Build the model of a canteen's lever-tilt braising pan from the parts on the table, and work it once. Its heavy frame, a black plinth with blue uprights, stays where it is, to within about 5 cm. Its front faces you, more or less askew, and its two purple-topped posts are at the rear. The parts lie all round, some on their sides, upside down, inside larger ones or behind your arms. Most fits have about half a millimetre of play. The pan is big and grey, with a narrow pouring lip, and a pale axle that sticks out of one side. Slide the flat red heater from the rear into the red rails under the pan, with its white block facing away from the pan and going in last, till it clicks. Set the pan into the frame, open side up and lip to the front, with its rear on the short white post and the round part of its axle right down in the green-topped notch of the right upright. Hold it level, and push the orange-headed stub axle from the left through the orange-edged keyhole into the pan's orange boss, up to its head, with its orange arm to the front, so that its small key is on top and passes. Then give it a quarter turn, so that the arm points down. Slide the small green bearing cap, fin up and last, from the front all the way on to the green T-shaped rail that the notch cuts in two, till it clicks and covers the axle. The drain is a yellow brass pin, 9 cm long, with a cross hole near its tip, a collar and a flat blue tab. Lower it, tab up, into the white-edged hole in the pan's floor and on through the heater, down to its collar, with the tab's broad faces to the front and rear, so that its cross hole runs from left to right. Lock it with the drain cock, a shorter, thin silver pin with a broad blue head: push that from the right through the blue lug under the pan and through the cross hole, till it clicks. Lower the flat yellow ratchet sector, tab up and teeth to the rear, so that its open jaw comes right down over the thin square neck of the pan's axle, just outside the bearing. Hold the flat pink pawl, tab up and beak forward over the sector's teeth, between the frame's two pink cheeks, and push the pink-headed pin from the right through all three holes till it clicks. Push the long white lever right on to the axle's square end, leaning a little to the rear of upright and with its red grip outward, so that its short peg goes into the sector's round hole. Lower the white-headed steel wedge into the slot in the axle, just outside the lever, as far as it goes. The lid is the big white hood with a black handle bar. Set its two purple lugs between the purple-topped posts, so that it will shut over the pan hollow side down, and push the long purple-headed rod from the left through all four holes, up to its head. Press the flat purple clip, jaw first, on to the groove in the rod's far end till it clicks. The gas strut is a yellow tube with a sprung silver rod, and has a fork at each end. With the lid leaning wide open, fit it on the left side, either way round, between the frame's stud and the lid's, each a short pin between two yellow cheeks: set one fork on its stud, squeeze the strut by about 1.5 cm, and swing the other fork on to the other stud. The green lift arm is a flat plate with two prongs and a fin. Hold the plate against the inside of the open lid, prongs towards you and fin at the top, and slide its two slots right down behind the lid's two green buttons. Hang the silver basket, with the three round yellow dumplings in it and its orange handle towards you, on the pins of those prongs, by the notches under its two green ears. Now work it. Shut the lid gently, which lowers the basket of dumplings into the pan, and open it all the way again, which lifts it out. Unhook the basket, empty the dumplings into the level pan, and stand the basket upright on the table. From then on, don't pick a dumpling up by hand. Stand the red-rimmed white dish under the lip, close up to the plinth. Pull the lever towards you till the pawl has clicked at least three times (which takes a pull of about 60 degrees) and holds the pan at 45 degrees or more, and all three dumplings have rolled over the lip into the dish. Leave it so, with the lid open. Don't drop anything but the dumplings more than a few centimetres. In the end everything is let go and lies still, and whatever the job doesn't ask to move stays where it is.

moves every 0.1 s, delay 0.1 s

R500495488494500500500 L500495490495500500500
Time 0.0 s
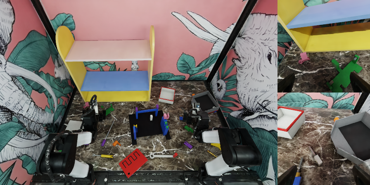C550 R591703377510545589599492493093 L428694378482536591598519512093

R500491477488500500500 L501491480489500500500
R495481483487500502500 L505483483487501498500
R489477495486499504500 L510480493487502495500
R484480503483499505500 L515484500484502493500
R482483501480499506500 L517489499481502493500
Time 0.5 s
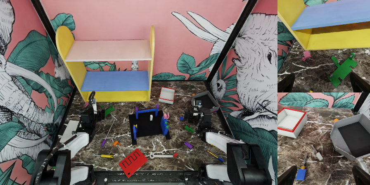C550 R589695375508553584600493495093 L429687375483544588598518509093

R482481494480500506500 L517488493480502492500
R483477490480500506500 L516484490481502492500
R483473484480500505500 L516481484481501492500
R484471479480500505500 L517479480481501493500
R484469472480500504500 L516477474480501493500
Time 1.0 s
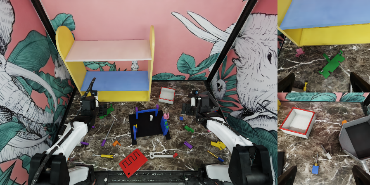C550 R581682377502570571600498498093 L436679374491564576599511503093

R485469466479501504500 L514476469480500493500
R486467459479501503500 L512475463480500494500
R488465454479501503500 L512475458479499494500
R490463453482501502500 L510473452479499494500
R491460453484501502500 L509472449479499495500
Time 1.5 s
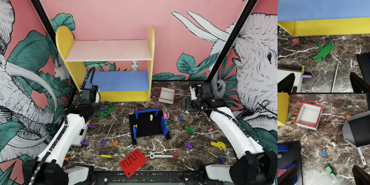C550 R576667369500581558600501500093 L441669367497578563600504500093

R492459452486500502500 L507470448481499495500
R494457450487500501500 L507467448484499496500
R497474460489501501500 L504473455487499497500
R499490471491501500500 L502480463490498498500
R502503480492502500500 L500487471492498498500
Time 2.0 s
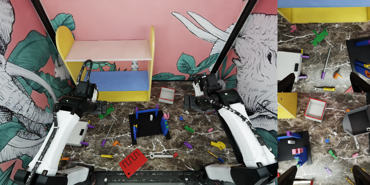C550 R572651357497586550600503501093 L444656353501587550600499499093

R502503487495501500500 L500490477493499498500
R501500492 L500489482496499498500
R500499494 L501488485497499499500
R500498495 L501488486
R500497497 L501487487498499499500
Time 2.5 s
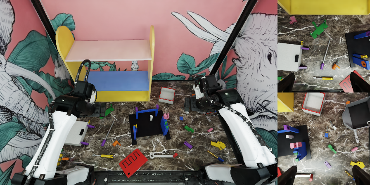C550 R573652353498589545600502500093 L445654347502590544600497500093

R499496498 L500488489
R499496500 L499490491
R499496500 L500493493
R499497501 L500494494
R500498501 L500494495
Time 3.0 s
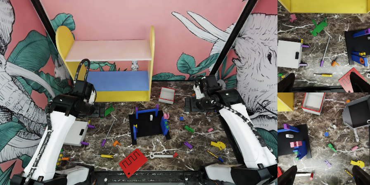C550 R573652353498589545600502499093 L445652345502591542600497501093

L500494496
L500494497
L501494497
L500496498
L500498498
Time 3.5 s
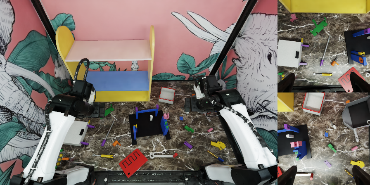C550 R573651353498589545600502499093 L445651344502591542600497501093

hold
hold
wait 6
R491503506504493497490
R482505512507486493490
R472512512508479490494
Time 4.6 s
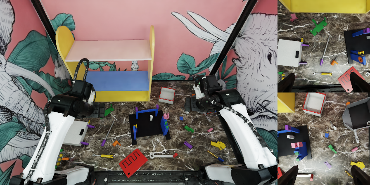C550 R570651354496588548600502504084 L445650343502591542600497501093

R470518511508477488500
R470521508509476487500
R469519507510476486500
R468518505511476486500
R467517504511476487500
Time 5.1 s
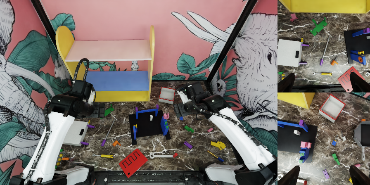C550 R557658355491584553594489533084 L445650343503591542600497501093

R468519501512477487500
R468519499512477487500
R468518496512477488500
R469517495513478489500
R470517492513478489500
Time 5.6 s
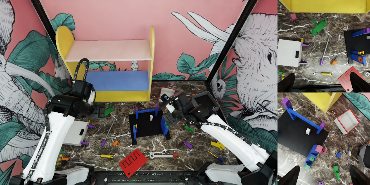C550 R541666352482579559573471561084 L445650343503591542600497501093

R470517490514479489500
R470517488514479489500
R471517486514479490500
R473517484514479490500
R474517482515479491500
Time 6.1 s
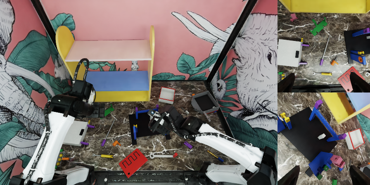C550 R528674344472574562547455576084 L445650343503591542600497501093

R476516480516479491500
R477517478516479492500
R478516477516480492500
R479515476516480493500
R482515474517480493500
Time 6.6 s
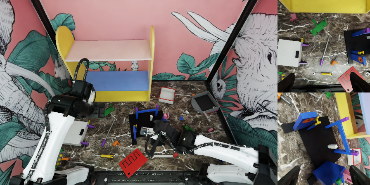C550 R519681334461568562521441578084 L445650343503591542600497501093

R484516473517480493500
R487515471518481494500
R488514471518481495500
R491514470518481495500
R493513470518481496500
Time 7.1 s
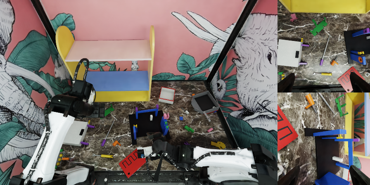C550 R513689319448561560493427568084 L445650343503591542600497501093

R496513469518481497500
R498513469518482497500
R500512470518482498500
R501509474516484499500
R502507481513488500500
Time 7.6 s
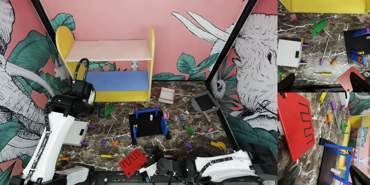C550 R511696305434553553471417548084 L445650344503590542600497501093

R502507487511491500500
R503509491509493500500
R504513493508494499500
R505513496506496498500
R503512500504498498500
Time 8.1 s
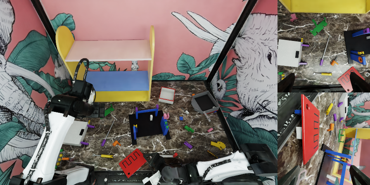C550 R511698298427548549466413534084 L445650344503590542600497501093

R501511504503500498500
R500513506502501498500
R501515506502501497500
R501514508501501497500
R502511506
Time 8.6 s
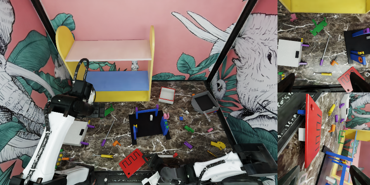C550 R510701299427547549464412532084 L445650344503590542600497501093

R503509504
R503508501
R504508501
R505509501
R505509501
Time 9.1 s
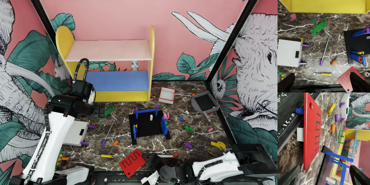C550 R509701300427547549465412532084 L445650344503590542600497501093

R505509501
R504506501
R502503501
hold
hold
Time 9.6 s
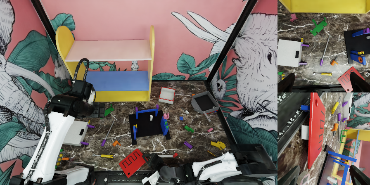C550 R511703300428548549463413531084 L445650344503590542600497501093

R495505504499501500500
R491508507
R488509509499502501500
R485503507499501503500
R485495503499500506500
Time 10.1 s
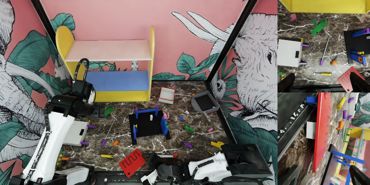C550 R510708302431552551460415533084 L445650344503590542600497501093

R484491503500500506500
R483490503500500506500
R484493504500500505500
R485495504500500504500
R485495504500500504500
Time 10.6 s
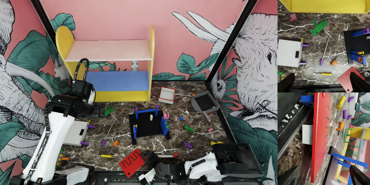C550 R508709304430550551462414534084 L445650344503590542600497501093

R487495503500499503500
R490495502
R492495500
R493495499
R493495499
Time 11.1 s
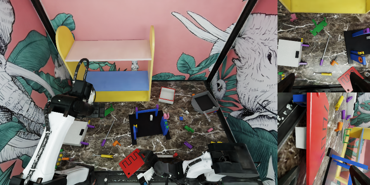C550 R506709305430549551464413534084 L445650344503590542600497501093

R493495499
R494496500
R497498500
hold
hold
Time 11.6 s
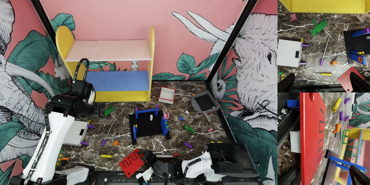C550 R504708305429548551465413534084 L445650344503590542600497501093

hold
R500500500500501500460
R500500500500501500460
R500500500500500500460
R500500500500500500460
R499499500500500500465
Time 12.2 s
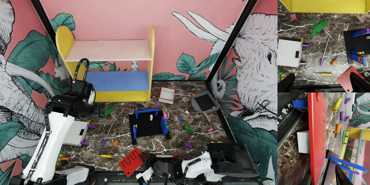C550 R504709305429549551464413534013 L445650344503590542600497501093

R499499499500500500487
R500500499500500500495
R501501500500500500495
R501501501500501500495
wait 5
R501495501
R502490501
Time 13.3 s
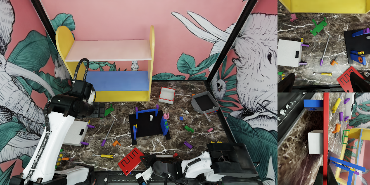C550 R504708305428548551465413534005 L445650344503590542600497501093

R502478501
R502467501
R499470501
R499480501
R501495500
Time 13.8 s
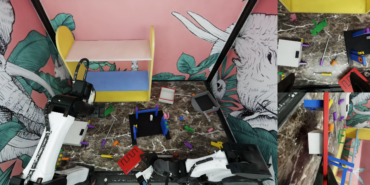C550 R503700305428548551466412534005 L445650344503590542600497501093

R502499500
R500495500
R498492500
R498492500
R497491500500500503495
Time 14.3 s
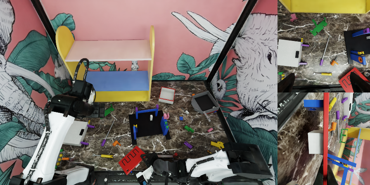C550 R505702305430550551462414534005 L445650344503590542600497501093

R497492500
R497494500
R498497500
hold
hold
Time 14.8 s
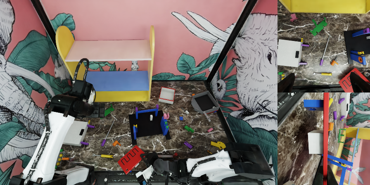C550 R504700305429549551464413534005 L445650344503590542600497501093

hold
R502489502496505505495
R505479505492510509495
R506465508490513514495
R506459508489514516495
R507475506491511511495
R508478507491510510495
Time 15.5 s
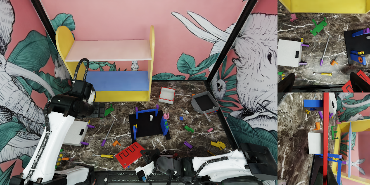C550 R504687307427541555484412544005 L445650344503590542600497501093

R509478508490509511495
R507481507492508509495
R506472510492509514495
R506470515491510516495
R506468521489510519495
